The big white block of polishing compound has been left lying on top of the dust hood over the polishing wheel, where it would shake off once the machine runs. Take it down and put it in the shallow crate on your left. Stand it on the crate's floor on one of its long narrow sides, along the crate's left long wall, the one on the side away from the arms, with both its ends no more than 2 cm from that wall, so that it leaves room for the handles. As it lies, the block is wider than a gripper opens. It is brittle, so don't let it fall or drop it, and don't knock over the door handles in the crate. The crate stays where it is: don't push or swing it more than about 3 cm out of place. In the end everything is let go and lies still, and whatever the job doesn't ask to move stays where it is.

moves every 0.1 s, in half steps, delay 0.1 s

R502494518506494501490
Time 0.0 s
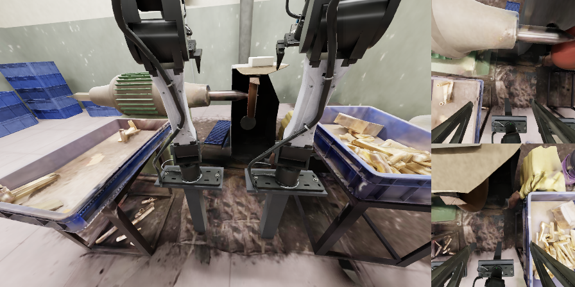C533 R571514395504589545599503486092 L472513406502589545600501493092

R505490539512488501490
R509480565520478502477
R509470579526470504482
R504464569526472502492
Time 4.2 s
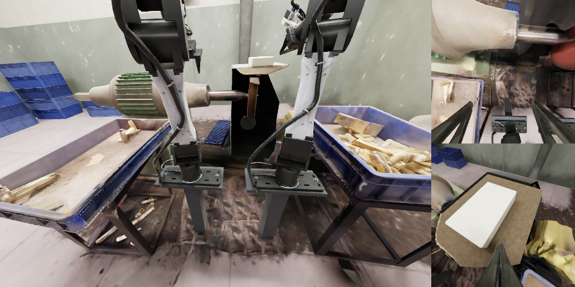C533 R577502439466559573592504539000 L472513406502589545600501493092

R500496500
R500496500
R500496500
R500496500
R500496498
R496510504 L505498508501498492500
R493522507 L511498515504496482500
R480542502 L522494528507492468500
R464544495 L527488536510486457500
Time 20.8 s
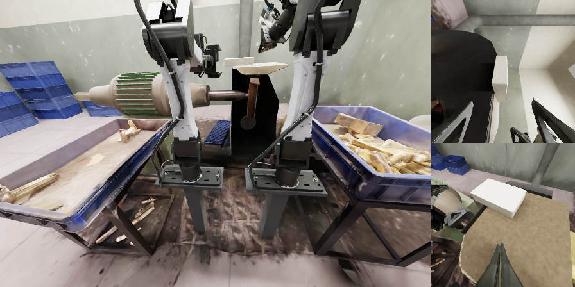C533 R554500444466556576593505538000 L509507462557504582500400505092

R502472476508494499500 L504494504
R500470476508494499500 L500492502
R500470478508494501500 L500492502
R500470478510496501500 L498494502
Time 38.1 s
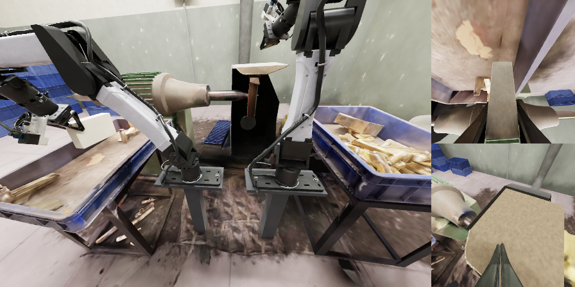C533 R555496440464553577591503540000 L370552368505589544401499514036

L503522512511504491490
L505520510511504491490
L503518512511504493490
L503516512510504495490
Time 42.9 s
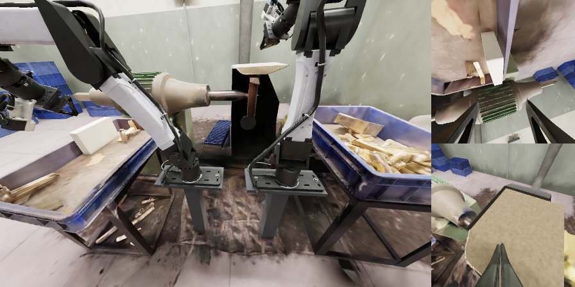C533 R555496440465553577591503540000 L369535369488579561404476512073

L507544483487500491500
L503532484488500495500
L501522488492500495500
L501516490492500497500
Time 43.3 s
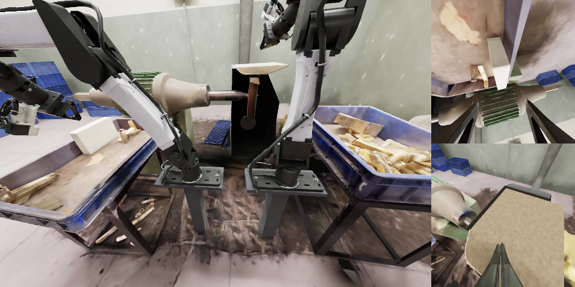C533 R555496440465553577591503540000 L370538368491581558403479514073

L499516492494498498500
L497516492494498498500
L501516492494498496500
L499514492494498498500
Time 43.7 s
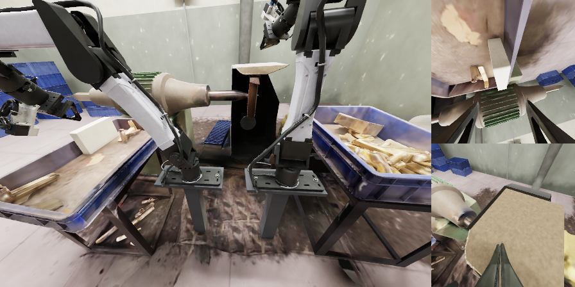C533 R555496440465553577591503540000 L370538368491581558403479514073

L499514492494498498500
L499514492494498498500
L499514494
L501514494
L501510494
L498508496
L498506496
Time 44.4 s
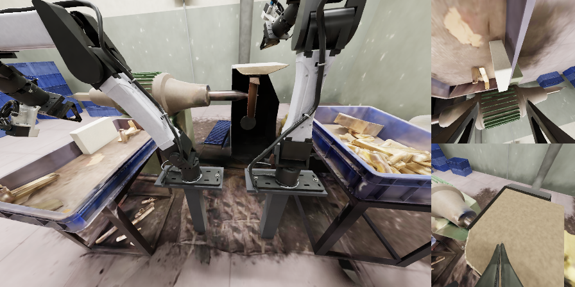C533 R555496440465553577591503540000 L370539367492582557403480514073

L498506496
L498506496
L498506496
L498506496
L498506498
L498504498
hold
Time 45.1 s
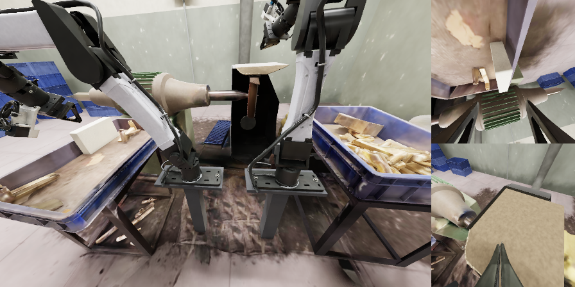C533 R555496440465553577591503540000 L371540367492583556403481514073

hold
hold
hold
hold
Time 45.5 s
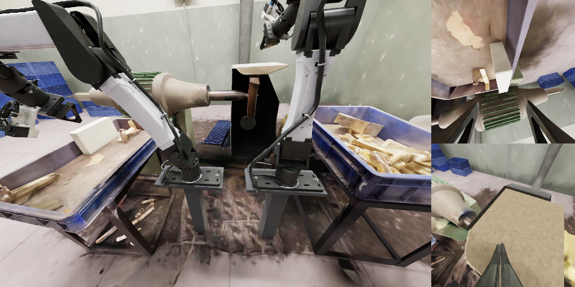C533 R555496440465553577591503540000 L370540367492583556403481514073

done
